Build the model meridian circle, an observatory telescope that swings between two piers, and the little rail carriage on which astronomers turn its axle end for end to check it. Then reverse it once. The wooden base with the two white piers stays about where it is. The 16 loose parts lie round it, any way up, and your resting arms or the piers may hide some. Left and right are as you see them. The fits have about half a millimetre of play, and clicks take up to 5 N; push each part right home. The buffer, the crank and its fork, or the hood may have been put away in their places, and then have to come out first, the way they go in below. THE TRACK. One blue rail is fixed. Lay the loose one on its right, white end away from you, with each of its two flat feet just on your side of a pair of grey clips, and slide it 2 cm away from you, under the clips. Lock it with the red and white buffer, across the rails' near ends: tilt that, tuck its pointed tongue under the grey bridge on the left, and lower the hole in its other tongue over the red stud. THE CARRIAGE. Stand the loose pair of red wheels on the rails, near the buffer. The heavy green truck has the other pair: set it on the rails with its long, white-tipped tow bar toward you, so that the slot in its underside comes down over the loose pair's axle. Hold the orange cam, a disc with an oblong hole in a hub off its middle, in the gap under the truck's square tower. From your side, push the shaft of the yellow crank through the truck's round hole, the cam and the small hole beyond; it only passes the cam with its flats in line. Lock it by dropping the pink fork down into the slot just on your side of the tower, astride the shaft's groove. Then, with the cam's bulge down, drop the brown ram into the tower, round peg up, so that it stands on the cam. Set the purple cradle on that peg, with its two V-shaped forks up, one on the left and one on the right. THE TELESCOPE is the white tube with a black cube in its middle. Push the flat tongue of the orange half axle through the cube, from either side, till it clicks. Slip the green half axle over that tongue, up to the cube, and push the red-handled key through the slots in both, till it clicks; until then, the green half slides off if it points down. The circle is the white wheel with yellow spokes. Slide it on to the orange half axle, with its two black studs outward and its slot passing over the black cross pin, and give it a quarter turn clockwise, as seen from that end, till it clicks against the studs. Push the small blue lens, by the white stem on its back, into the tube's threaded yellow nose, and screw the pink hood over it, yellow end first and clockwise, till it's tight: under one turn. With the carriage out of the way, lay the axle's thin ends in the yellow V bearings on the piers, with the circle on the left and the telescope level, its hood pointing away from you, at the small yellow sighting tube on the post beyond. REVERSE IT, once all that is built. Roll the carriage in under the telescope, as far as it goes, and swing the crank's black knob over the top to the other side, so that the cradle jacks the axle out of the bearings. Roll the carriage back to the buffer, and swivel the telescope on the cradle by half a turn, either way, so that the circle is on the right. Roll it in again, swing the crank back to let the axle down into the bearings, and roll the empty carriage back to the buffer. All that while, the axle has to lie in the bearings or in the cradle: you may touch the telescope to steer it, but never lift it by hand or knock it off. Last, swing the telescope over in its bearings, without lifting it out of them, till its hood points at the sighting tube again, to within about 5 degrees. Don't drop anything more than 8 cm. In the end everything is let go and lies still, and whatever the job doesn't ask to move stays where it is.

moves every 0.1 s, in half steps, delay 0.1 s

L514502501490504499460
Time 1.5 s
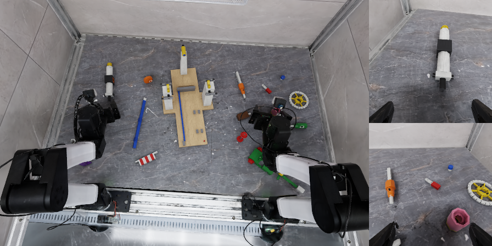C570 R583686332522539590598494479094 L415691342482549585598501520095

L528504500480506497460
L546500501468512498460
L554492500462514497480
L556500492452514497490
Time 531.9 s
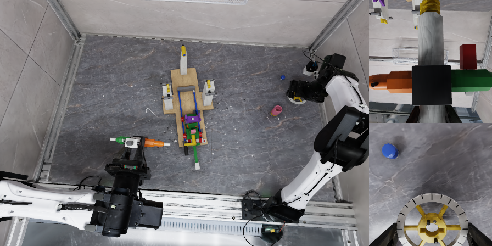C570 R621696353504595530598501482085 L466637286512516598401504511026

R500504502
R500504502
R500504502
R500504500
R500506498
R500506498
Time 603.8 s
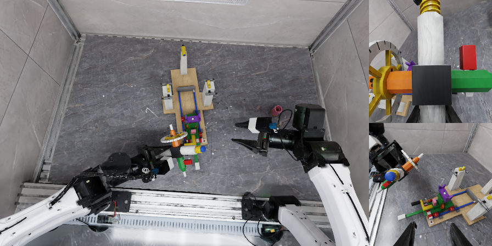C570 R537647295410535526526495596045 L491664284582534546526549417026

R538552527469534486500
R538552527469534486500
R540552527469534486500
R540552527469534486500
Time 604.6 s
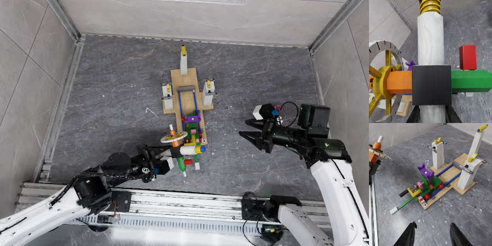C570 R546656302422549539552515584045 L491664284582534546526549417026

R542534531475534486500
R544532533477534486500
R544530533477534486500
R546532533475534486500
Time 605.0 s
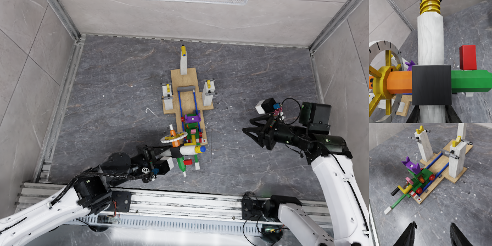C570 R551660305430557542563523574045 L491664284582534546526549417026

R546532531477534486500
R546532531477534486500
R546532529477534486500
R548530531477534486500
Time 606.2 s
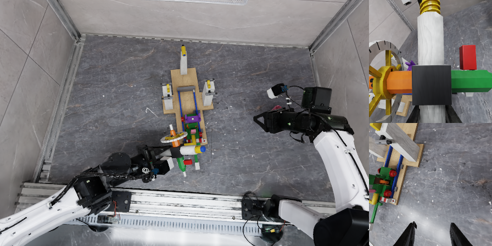C570 R566669316455578543588533533045 L491664284582534546526549417026

R550528525477536484500
R552530524477534484500
R552530524477534484500
R552530524477534484500
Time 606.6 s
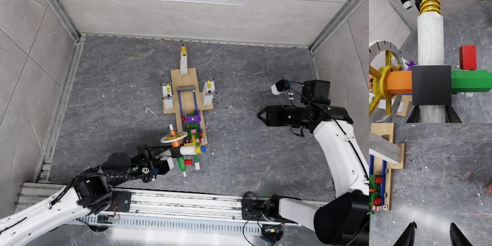C570 R571672320464585539593532516045 L491664284582534546526549417026

R552530520477534484500
R552528520477534484500
R552528520477534484500
R552530520477534484500
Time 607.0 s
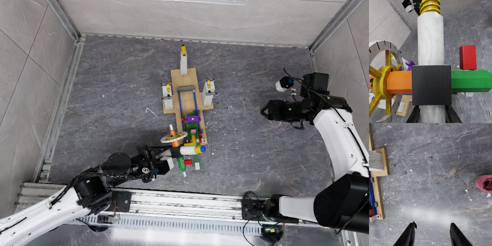C570 R577675324472590534595530500045 L491664284582534546526549417026

R551532518477534484500
R553532514477534482500
R553532514477534482500
R551530514475534482500
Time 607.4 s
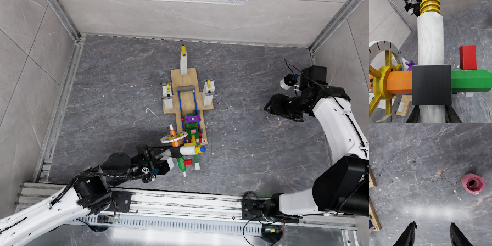C570 R582679328480594528595526484045 L491664284582534546526549417026

R551530514475534482500
R551532512475534482500
R553532508473532482500
R553532506473532482500
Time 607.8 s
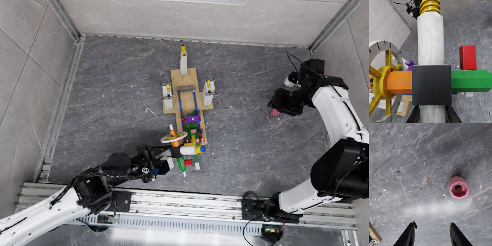C570 R587682332487597520593519468045 L491664284582534546526549417026

R542526501479524483500
R538524497481522485500
R534522496481520485500
R536522501481520485500
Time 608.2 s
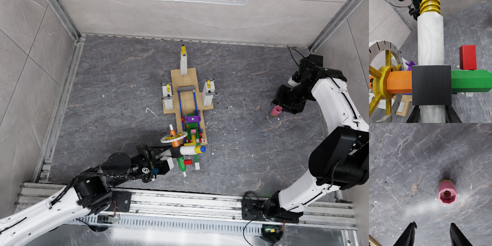C570 R591684334491599513589514457045 L491664284582534546526549417026

R534524500481518485500
R532524496481518485500
R530522492483516487500
R530520492483514487500
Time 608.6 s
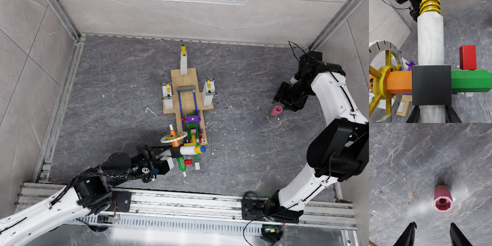C570 R594686336494599509586510450045 L491664284582534546526549417026

R530520494483514487500
R526518494487510487500
R521518490489506487500
R519516485489504489500
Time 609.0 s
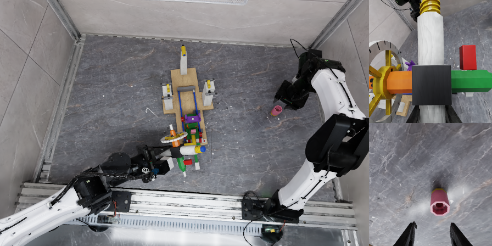C570 R596686337495600506583507445045 L491664284582534546526549417026

R517516487491504489500
R517516487491504489500
R517516489491502489500
R513516489491502491500
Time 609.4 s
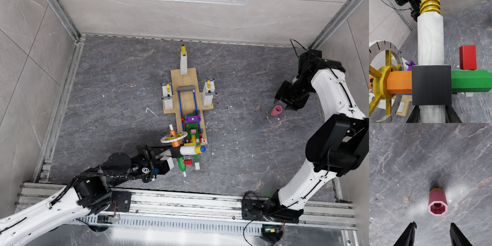C570 R596687337497600505583505444045 L491664284582534546526549417026

R509514491493502492500
R506508494
R502504496
R498504496
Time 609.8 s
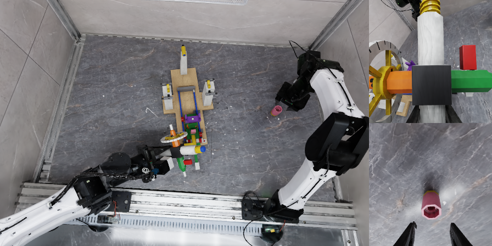C570 R598688336501600502582501443045 L491664284582534546526549417026

R496504496
R496502496
hold
hold
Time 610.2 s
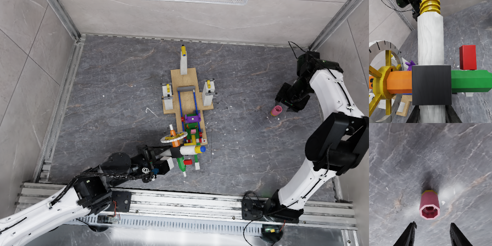C570 R598689335501600501582500443045 L491664284582534546526549417026

R498498502
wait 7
R498504504502496502500
R498512506502494502500
R496516506502492502500
R497520508502490502500
R497524508502492502500
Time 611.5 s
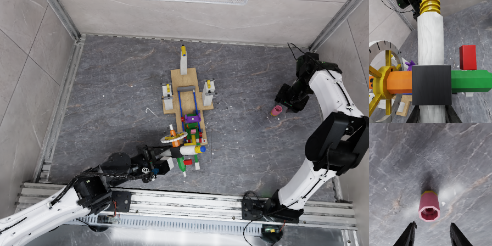C570 R598690335501600501583500444045 L491664284582534546526549417026

R496528506500492502500
R496532506500494502500
R498534506
R498534506
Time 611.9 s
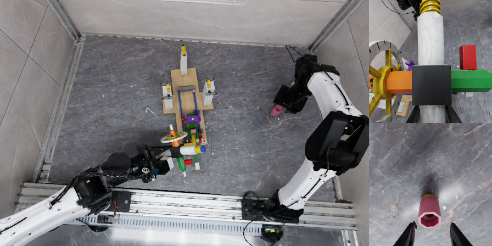C570 R598693335501600502584500445045 L491664284582534546526549417026

R498532506
R496528506
R496524506
R496522504
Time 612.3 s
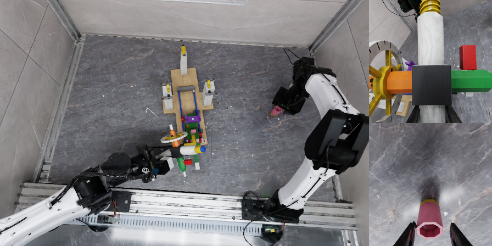C570 R598696335501600502584500445045 L491664284582534546526549417026

R498524504
R498524502
R496522502
R496516502
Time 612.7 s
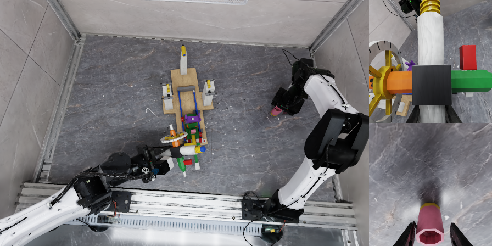C570 R598698335502600502584500445045 L491664284582534546526549417026

R496514502
R498512502
R496512502
R496510500
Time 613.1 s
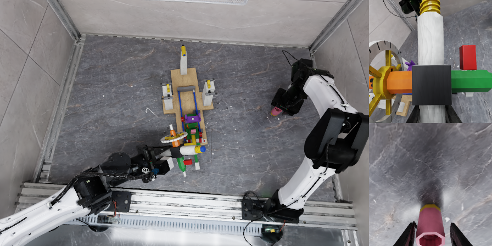C570 R598699336501600502584500446045 L491664284582534546526549417026

R498506502
hold
hold
hold
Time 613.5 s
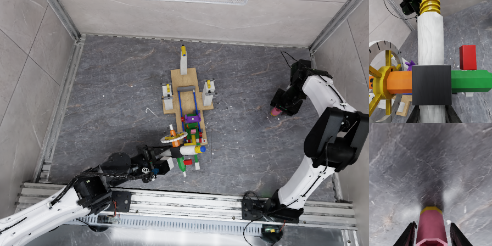C570 R598700336500600501585501447045 L491664284582534546526549417026

hold
R500498502500500500471
R500498502500500500471
R500498502500500500484
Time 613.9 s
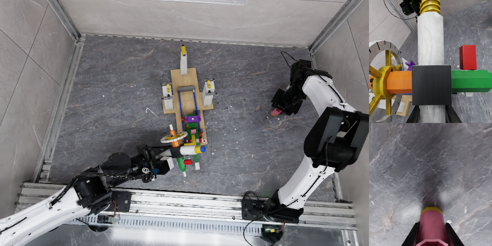C570 R598700336500600501585501447031 L491664284582534546526549417026

R500498502502500500486
R500498502502500500486
R500498502500500500486
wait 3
R502498504
R502498504
hold
hold
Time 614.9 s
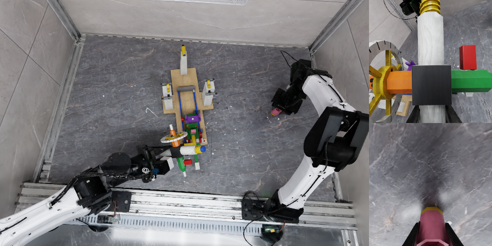C570 R598700336500600502585501447030 L491664284582534546526549417026

hold
R500488500
R500478500
R496468498500498500490
R494462494500496500490
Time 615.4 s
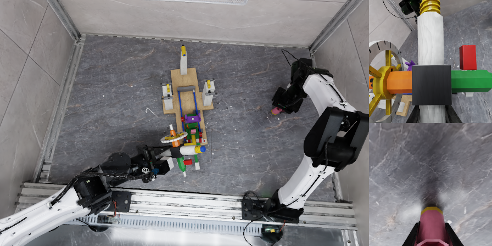C570 R598698337500600503585501447031 L491664284582534546526549417026

R487462487504490502490
R481460483508484501490
R475456480512478501490
R468454476516472501490
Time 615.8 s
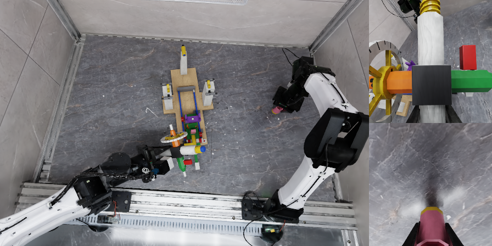C570 R597696336499600503587502451031 L491664284582534546526549417026

R466456478520470501490
R467460480522468500490
R469462482522468500490
R469462484524468500490
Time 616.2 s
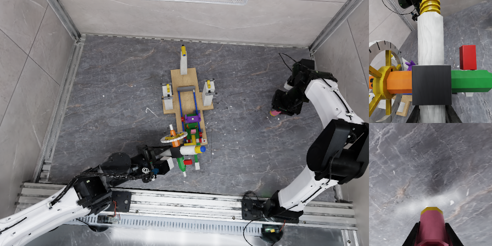C570 R593691332498600508593505463031 L491664284582534546526549417026

R467464486524466500490
R467464486524466500490
R465464486524466500490
R465466486524466500490
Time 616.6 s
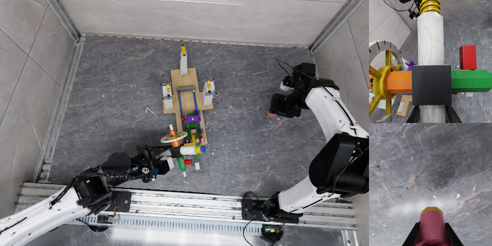C570 R588687329495599516597508479031 L491664284582534546526549417026

R465466484524466502490
R465466484524466502490
R467468484524466502490
R465468484526466500490
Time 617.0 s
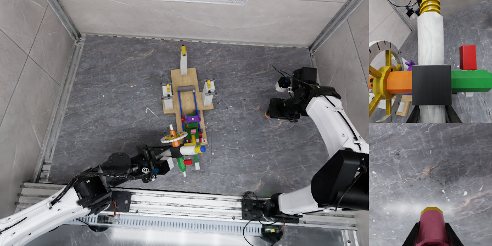C570 R584683326491597523599510495031 L491664284582534546526549417026

R465470484526466500490
R463468485526466502490
R465468486524466502490
R465470486524466502490
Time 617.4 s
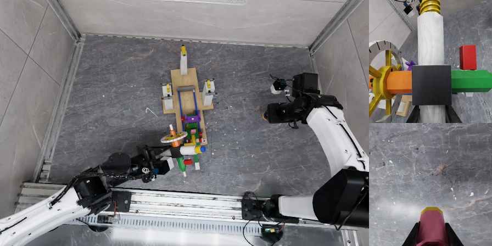C570 R579680322487594530599510512031 L491664284582534546526549417026

R463470485524466502490
R461472483524464502490
R461470483526464502490
R463472483526464502490
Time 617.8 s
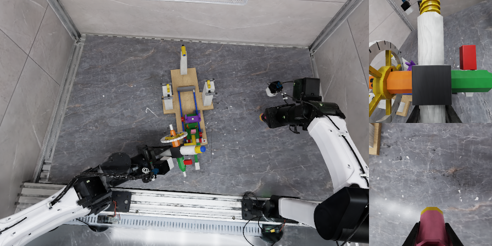C570 R575676319481592535595509528031 L491664284582534546526549417026

R463472483524466502490
R461472483524466504490
R461472483524464504490
R461472481524464504490
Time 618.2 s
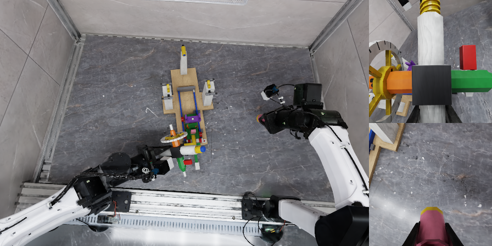C570 R570673316475588540590506544031 L491664284582534546526549417026

R461472481524464504490
R459474481524464504490
R458474479524464504490
R458474479524464504490
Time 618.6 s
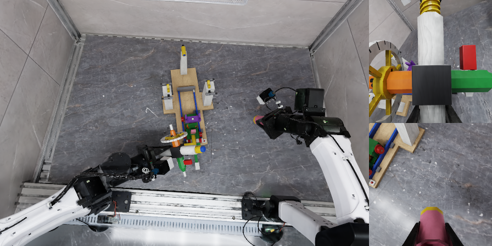C570 R566669313468585543581502558031 L491664284582534546526549417026

R469480484518474503490
R469480484518474505490
R467482480518472505490
R462480477520468505490
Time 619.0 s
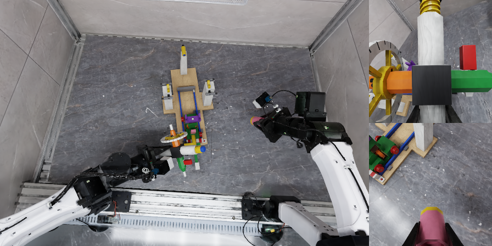C570 R562666311462581544573497568031 L491664284582534546526549417026

R458476473522466504490
R467482480516474505490
R477490486510484505490
R485498489506490506490
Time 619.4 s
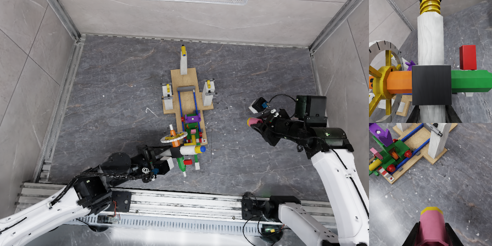C570 R558663308456577545564491577031 L491664284582534546526549417026

R487500491504494504490
R489500491502496504490
R489498493502496504490
R492498495504498504490
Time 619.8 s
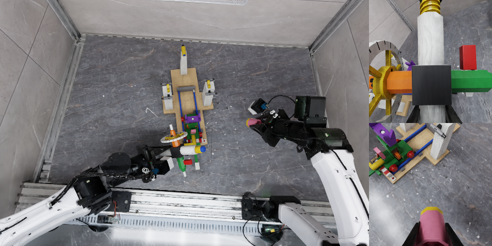C570 R557663308455577545562491578031 L491664284582534546526549417026

R494498496
R496498500
R498496506
R500496506
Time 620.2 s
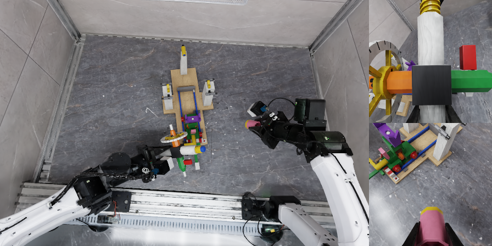C570 R556663306453576545561491579031 L491664284582534546526549417026

R500498504
hold
R492494495504492502490
R483488487508482501490
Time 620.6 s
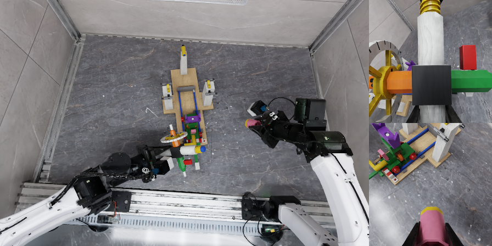C570 R556663307453575546561490579031 L491664284582534546526549417026

R475480480512474501490
R470478476516468499490
R470478472516468499490
R470480470514466499490
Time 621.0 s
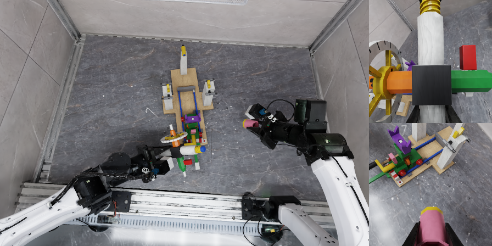C570 R553659305447572546552485584031 L491664284582534546526549417026

R470482468514466499490
R470482468512466499490
R470480468514466499490
R470480468514466499490
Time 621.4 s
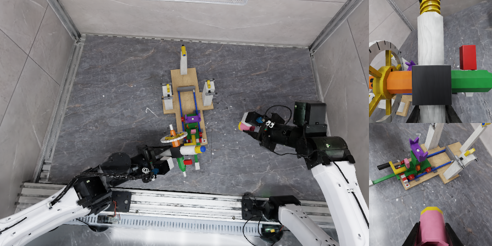C570 R548657302440568543538477590031 L491664284582534546526549417026

R470476468516466499490
R470474468516468501490
R472472468516468501490
R472470470516468501490
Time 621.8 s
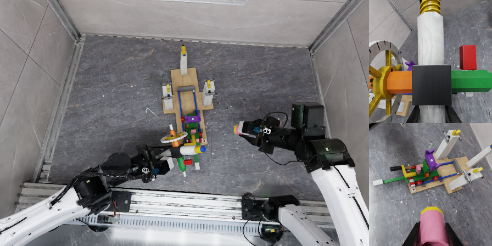C570 R543654298434565538523469592031 L491664284582534546526549417026

R472470470516466499490
R470466472516466499490
R470464472516466501490
R472466472516468501490
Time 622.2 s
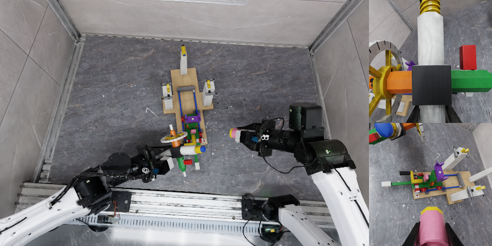C570 R539651294428562532508462592031 L491664284582534546526549417026

R472470470516468501490
R472470470516468501490
R472468470516468501490
R474468472516468501490
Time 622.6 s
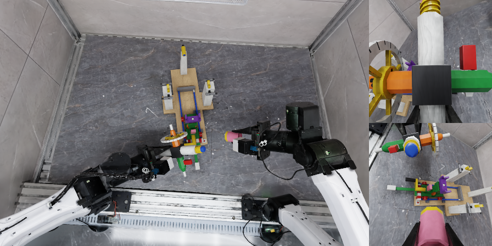C570 R534648290423559525494454588031 L491664284582534546526549417026

R474470472516468501490
R474472472514468501490
R474474472514468501490
R474474472514468501490
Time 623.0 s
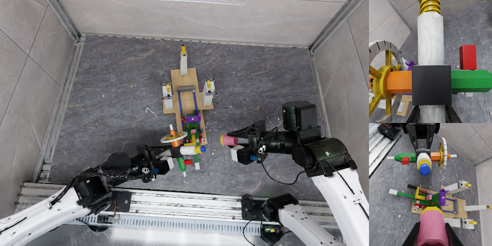C570 R530644287420556519480445581031 L491664284582534546526549417026

R474474472516468501490
R474474472516468499490
R474476472516470499490
R476478474516470499490
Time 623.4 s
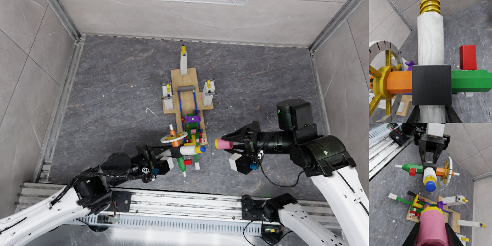C570 R525641283417555511468438572031 L491664284582534546526549417026

R477486480518472499490
R479492485518474499490
R485494491514482499490
R488494497516486499490
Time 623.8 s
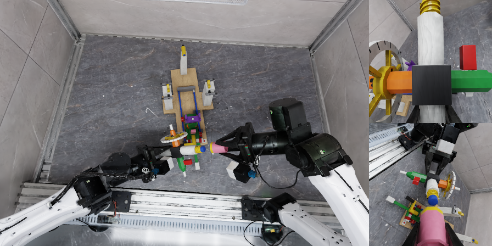C570 R522640280416555504458432561031 L491664284582534546526549417026

R486496501518488499490
R488498503514490499490
R492502507512492497490
R495506508512494497490
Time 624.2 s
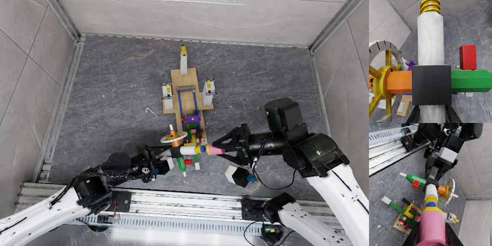C570 R519639279416554502455428552031 L491664284582534546526549417026

R492508507512494495490
R492510507512496495490
R496512506508498495490
R501516510508500493490
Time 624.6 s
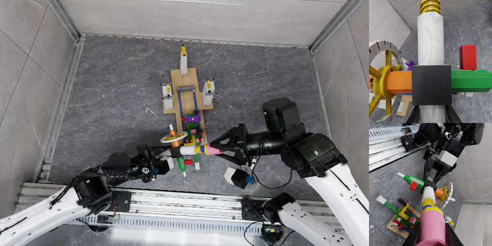C570 R518639279415553501454424546031 L491664284582534546526549417026

R503516510504502494490
R503514508504502494490
R505514508501502492490
R504516506499502492490
